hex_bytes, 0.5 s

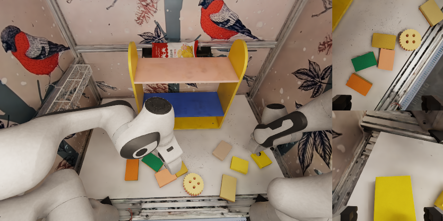R 522 810 391, 15 94 -31, -94 4 -33, 76. L -30 588 268, -2 100 -3, 56 -1 -83, 78. Camera 894, -1 77 64, 100 1 0

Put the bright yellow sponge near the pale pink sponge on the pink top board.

7FC8287FA7DD7F777A005800800800800800800007
